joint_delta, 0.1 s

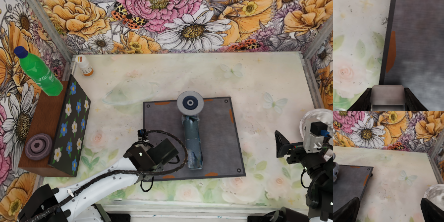R joints -20 33 31 -20 -28 -10, 265 -319 224, 93 15 -34, 16 -99 -1, 93. L joints -50 81 53 -54 -21 -61, 207 148 82, 34 14 -93, 22 -97 -6, 45. Camera -2 34 910, 44 5 -89, 2 -100 -5

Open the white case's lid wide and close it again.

L567552572433668572455
